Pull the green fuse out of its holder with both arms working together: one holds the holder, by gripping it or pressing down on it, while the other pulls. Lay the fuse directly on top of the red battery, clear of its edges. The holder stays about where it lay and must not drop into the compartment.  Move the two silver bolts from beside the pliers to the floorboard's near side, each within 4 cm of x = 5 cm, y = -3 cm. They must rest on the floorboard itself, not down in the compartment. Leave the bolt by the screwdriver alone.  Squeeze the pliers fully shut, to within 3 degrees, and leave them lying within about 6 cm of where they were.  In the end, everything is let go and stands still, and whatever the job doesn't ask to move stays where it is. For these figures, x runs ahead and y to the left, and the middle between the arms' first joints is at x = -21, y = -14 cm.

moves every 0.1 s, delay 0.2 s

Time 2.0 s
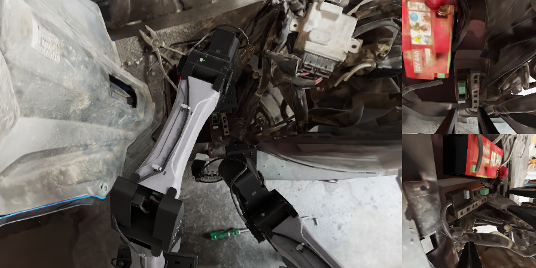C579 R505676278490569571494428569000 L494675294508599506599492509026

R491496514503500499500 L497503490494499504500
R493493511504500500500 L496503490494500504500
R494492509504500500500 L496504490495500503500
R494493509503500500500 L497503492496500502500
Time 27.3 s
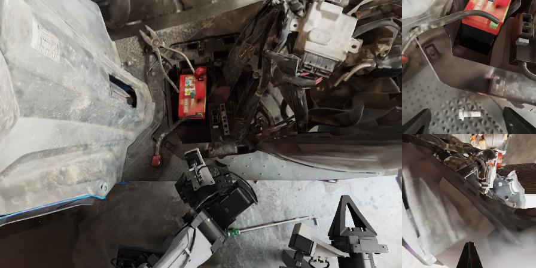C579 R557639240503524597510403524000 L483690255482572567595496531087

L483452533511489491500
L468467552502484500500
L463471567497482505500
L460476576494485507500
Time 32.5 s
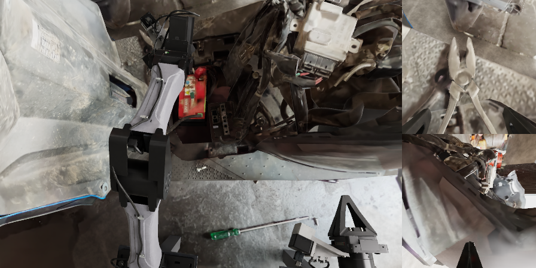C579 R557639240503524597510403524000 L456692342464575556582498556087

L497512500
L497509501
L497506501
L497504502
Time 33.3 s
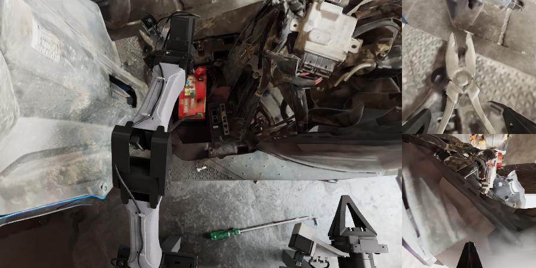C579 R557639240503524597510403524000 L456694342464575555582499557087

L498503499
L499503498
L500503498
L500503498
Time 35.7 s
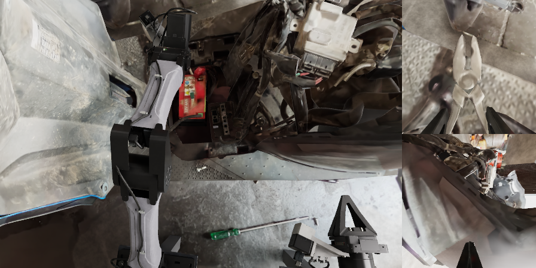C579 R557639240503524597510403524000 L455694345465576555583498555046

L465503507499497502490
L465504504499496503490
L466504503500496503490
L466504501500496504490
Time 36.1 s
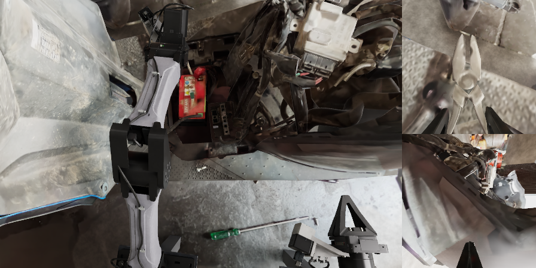C579 R557639240503524597510403524000 L455694348468577556584496554045

L466504501500496504490
L466504501500496504490
L466504501500496504490
L466504501500496504490
L466504501500496504490
L466504501500496504490
L466504501500496504490
L466504501500496504490
L466504501500496504490
L466504501500496504490
L500500500500500500490
hold
L497500500
L497500500
L497500500500500500508
L497500500
L497500500
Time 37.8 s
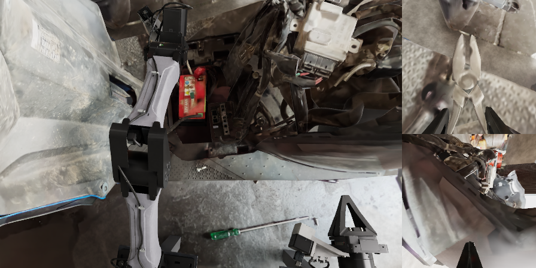C579 R557639240503524597510403524000 L455694348468577556584496554045

L498500500
L498500500
L494501502
L491501505500501500500
L487501506500502500500
L483501507
L478502508501503501500
L475502507501503501500
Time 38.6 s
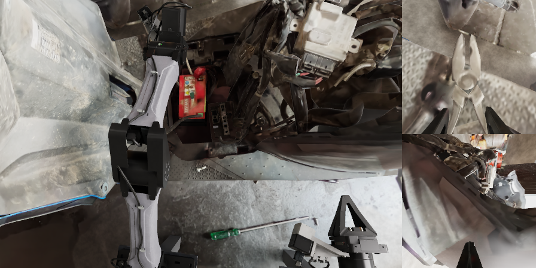C579 R557639240503524597510403524000 L453694348470578555585495553043

L481500507501504502508
L488499507502504502500
L497499506502504502500
L501499506502503501508
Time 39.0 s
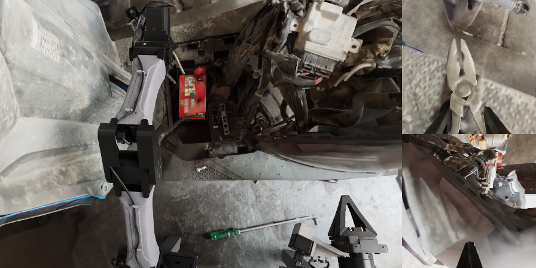C579 R557639240503524597510403524000 L446695348470578554585496552041

L501498506503502501500
L501498506503502501500
L501498506503502501500
L501498506503502501500
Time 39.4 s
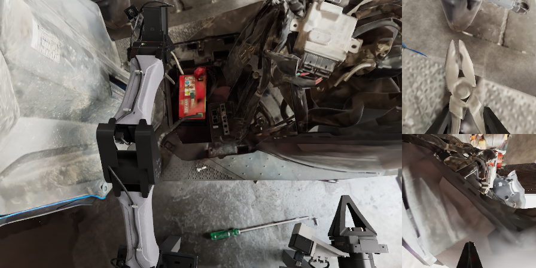C579 R557639240503524597510403524000 L446695348471579555586496551040

L501499505503501501500
L501498505
L501498504502500500508
L501498503
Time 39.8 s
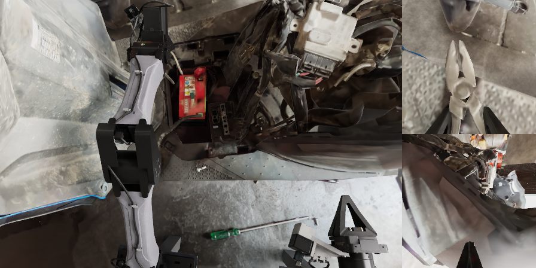C579 R557639240503524597510403524000 L446695349471578556587496550040

L501499503
L501499502
L501499502
L501499502
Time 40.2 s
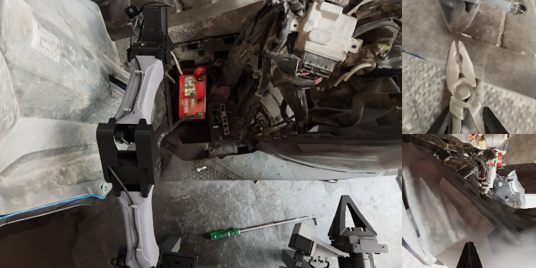C579 R557639240503524597510403524000 L446695350471577556587496550039

L501499502
L501498502
L501499501
L501499501501500500508
L501499501
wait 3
L497499502500501500506
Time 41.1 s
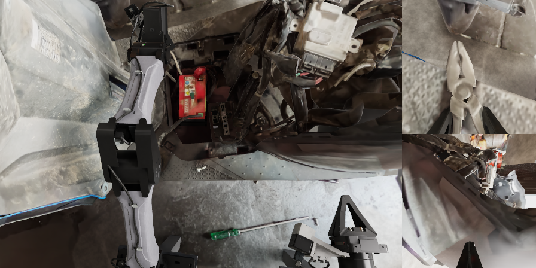C579 R557639240503524597510403524000 L446695350471577557587496550038

L494499504
L492499505
L490500505499502500506
L490500503
L492500501498502500506
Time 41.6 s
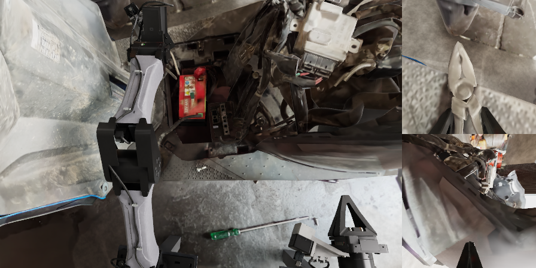C579 R557639240503524597510403524000 L445695352472576558587495549034

L494500499
L494500498
L495500498
L495500498
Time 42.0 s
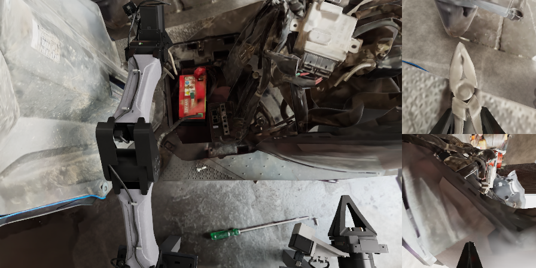C579 R557639240503524597510403524000 L444695352472576559587494549034

L495500498
L496500497
L497500497
L498500497
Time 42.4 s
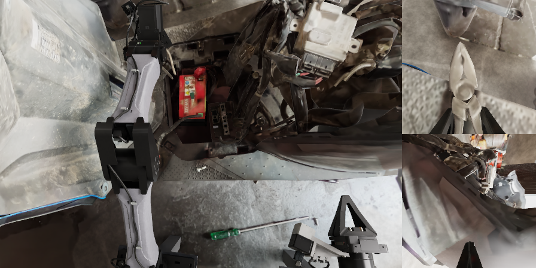C579 R557639240503524597510403524000 L444695353473576559588494548034

L499500497
L499500498
L499500498
hold
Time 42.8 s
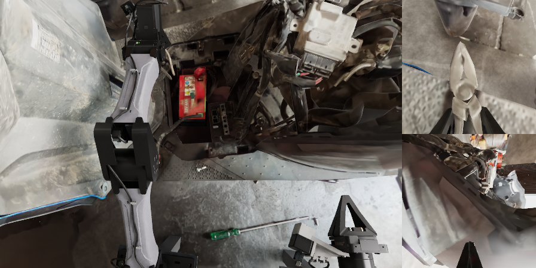C579 R557639240503524597510403524000 L443695352473577558588495547034

hold
hold
L498500499500499501520
L497500500500499501520
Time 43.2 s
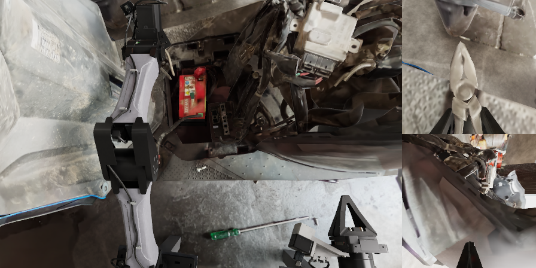C579 R557639240503524597510403524000 L443695352473577558588495548034

L497492501501499501512
L498484501503500500500
L498465502506500500500
L499446502509500500500
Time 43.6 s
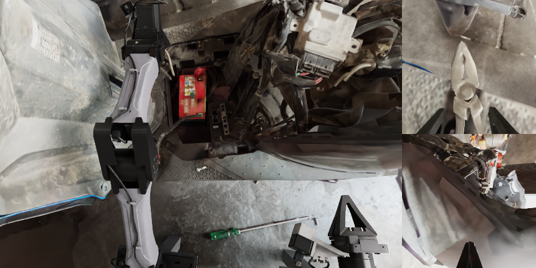C579 R557639240503524597510403524000 L443695352473577557588496548053

L497428499512497500500
L498410499515495500500
L495419494514487501500
L492440487511480502500
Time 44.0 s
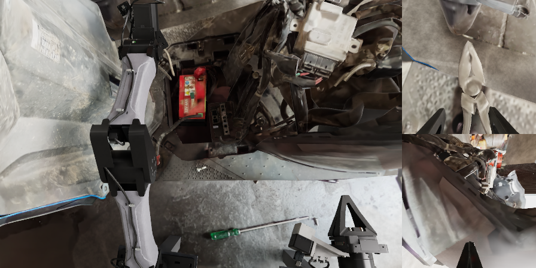C579 R557639240503524597510403524000 L441689350472577557587496549053

L491465478507476503500
L489482472504473504500
L492485470503473505500
L492479472505473507500
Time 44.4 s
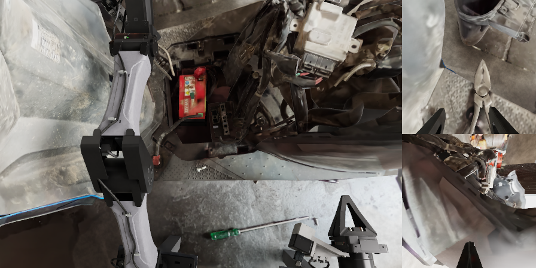C579 R557639240503524597510403524000 L436681344458575551576498565053

L492484476506476508500
L491492479505479508500
L493501486503485507500
L497511491501490505500
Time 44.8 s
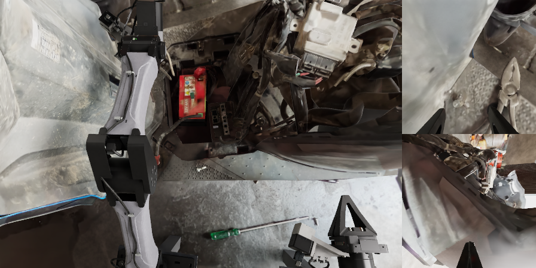C579 R557639240503524597510403524000 L433682336443572539559504580053

L500516495500494504500
L503518498499497502500
L504509500
L504500502503498502500
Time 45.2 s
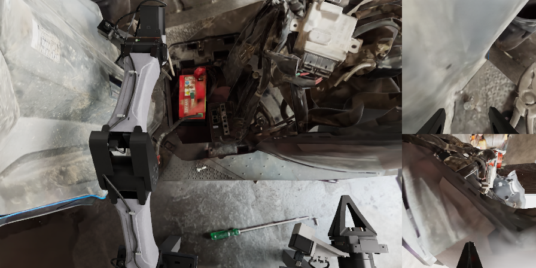C579 R557639240503524597510403524000 L430687334438571533553508584053

L504495503504498502500
L505494503504499502500
L505495504504499502500
L505495504504499501500
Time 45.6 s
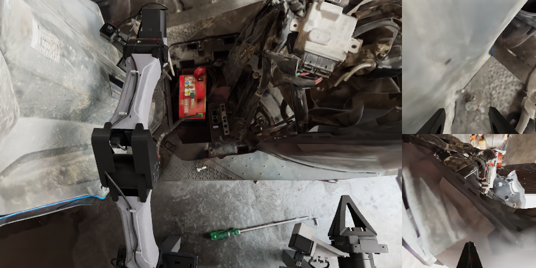C579 R557639240503524597510403524000 L430688333437571532553509585053

L505495503503499501500
L505496502
L503497502
L501497502
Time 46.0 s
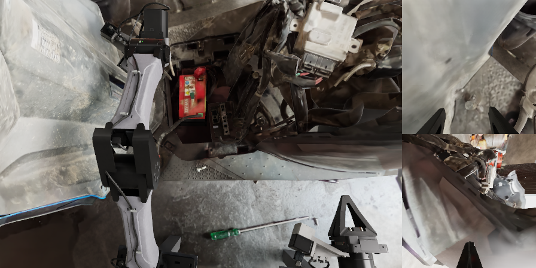C579 R557639240503524597510403524000 L431687334436570532552508585053

L499498502
L499498502
L499498502
L499498502
L499498502
L499498502
L499498502
L500498502
L500498501
L501499501
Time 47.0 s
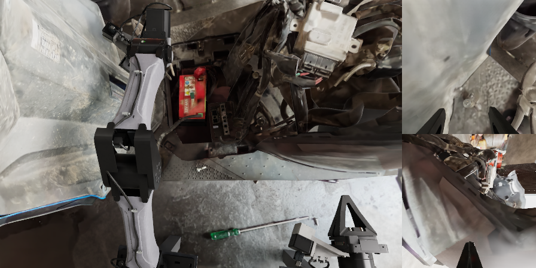C579 R557639240503524597510403524000 L432687334436570532552508585053

hold
hold
L500500500500500500470
L500500500500500500470
L500500500500500500484
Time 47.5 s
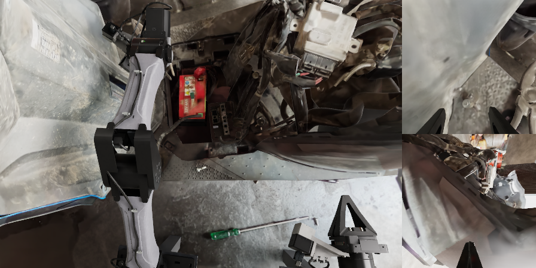C579 R557639240503524597510403524000 L432687334436570533552507585039

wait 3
L496504500
L492508500499499500500
L492513501
L491517500498498500500
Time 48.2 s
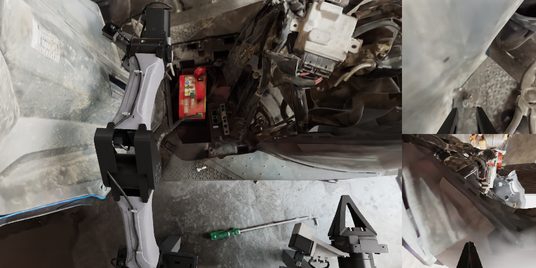C579 R557639240503524597510403524000 L432687334436570533552507585023

L491519500497498500500
L493518500497499500500
L494516499497499500500
L495515498497499500500
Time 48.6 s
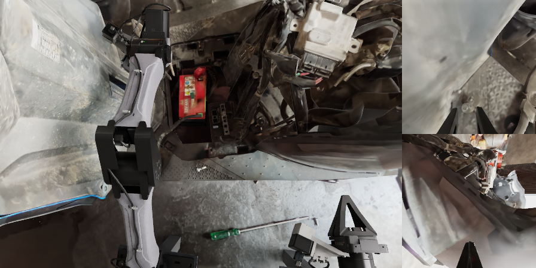C579 R557639240503524597510403524000 L430691335436570531551508586023

L496515498
L496516497497499500500
L495513497
L496510498
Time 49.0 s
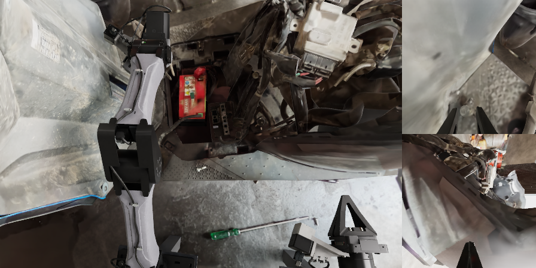C579 R557639240503524597510403524000 L430693335436570530551510586023

L496507498
L495505498
L496506498
L496506497
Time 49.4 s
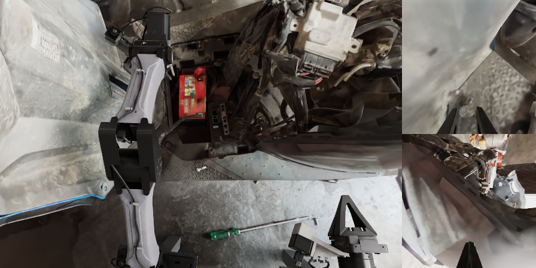C579 R557639240503524597510403524000 L430694335436571530551510586023

L496506498
L497505498
L499503498
L500503498
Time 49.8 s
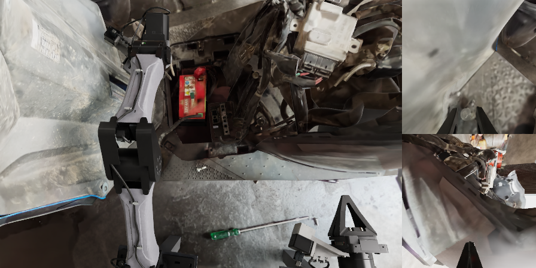C579 R557639240503524597510403524000 L429695335435571529550510586023

L500503498
L500502498
L500502498
L500502498
L500502498
L500502498
L500502498
L500502498
L500502499
L500502499499500500485
L500502499499500500485
L500502499499501500494
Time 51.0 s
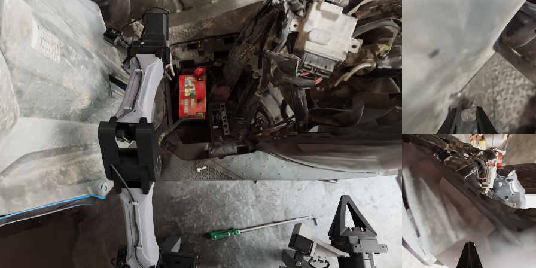C579 R557639240503524597510403524000 L429695335435571529550510586015

hold
L500502499
L500501499
L500502499
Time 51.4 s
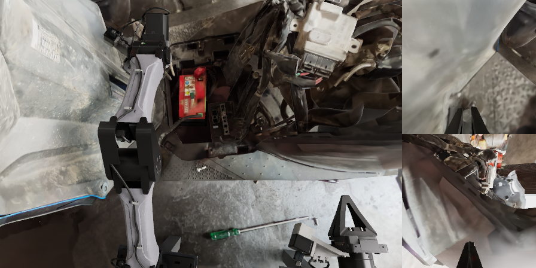C579 R557639240503524597510403524000 L429695335435571529550510586011

L500502499
L500494499501500500500
L500487499
L501469499505500499500
L501452499508501499500
L502433500511501499500
L503415505516501498500
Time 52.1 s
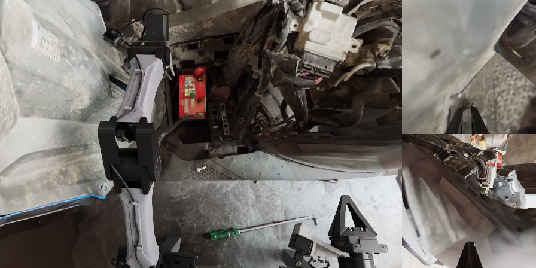C579 R557639240503524597510403524000 L429694333435570529550511586011

L520416493516502498500
L537426480514504497500
L554447468511506497500
L564461463509507497500
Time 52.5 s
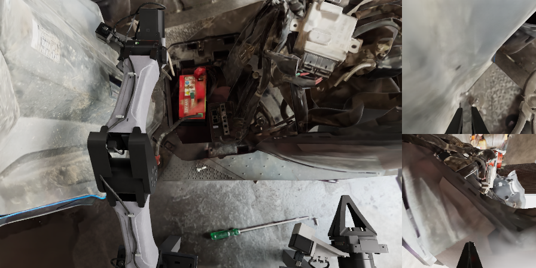C579 R557639240503524597510403524000 L431680330436569535551503586011

L567468463510508496500
L566467465514508495500
L561465465517508493500
L559463463518507492500
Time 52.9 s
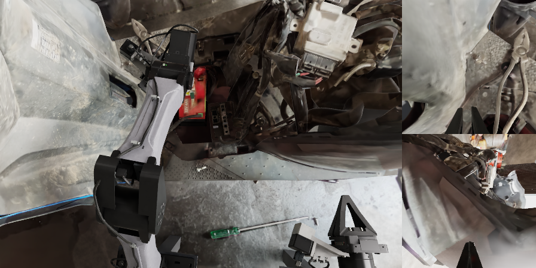C579 R557639240503524597510403524000 L454680311443572540562506578011

L555465460518508491500
L553469456517508490500
L548474450517509490500
L545476448516510489500
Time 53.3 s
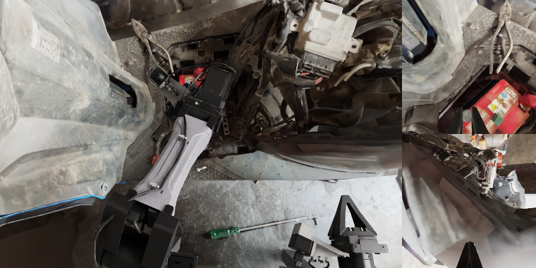C579 R557639240503524597510403524000 L469678296450572549570500572011

L542478445516512487500
L541478445516513486500
L539482447515514485500
L538486450513515485500
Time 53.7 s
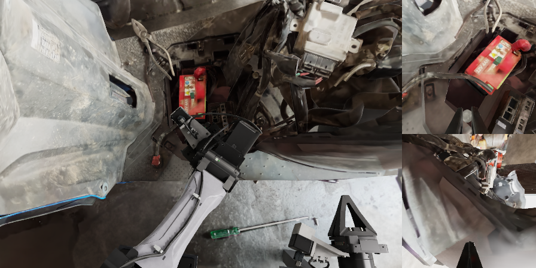C579 R557639240503524597510403524000 L481679274463572559580492559011

L531498463508512491500
L524508475504509496500
L517512490502504500500
L511515497500502503500
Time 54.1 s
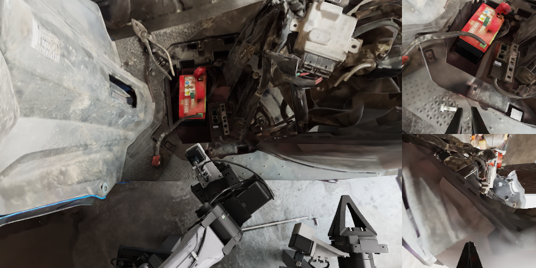C579 R557639240503524597510403524000 L490681257478572566589487543011

L508510501501500503500
L508503503502500501500
L508497504503500499500
L507495504503500499500
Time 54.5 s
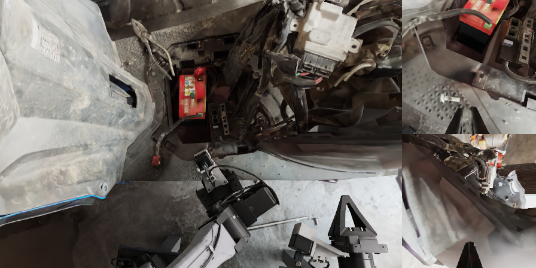C579 R557639240503524597510403524000 L490690255473574562590497543011

L506495503503500500500
L506497502502500501500
L505497502502500501500
L506497501501500501500
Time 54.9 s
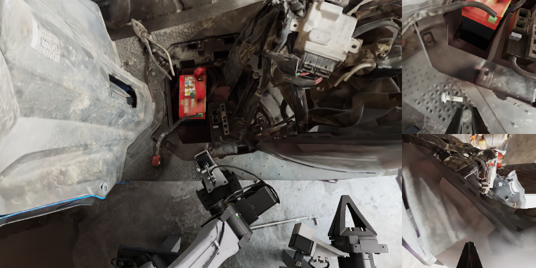C579 R557639240503524597510403524000 L489692255471574561590501543011

L506497501
L507497500
L507497499
L508497499
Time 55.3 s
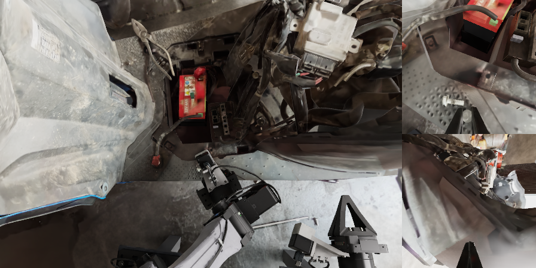C579 R557639240503524597510403524000 L488692255468572562590502543011

L508497499
L508497499
L507497499
L507498499
L506498499
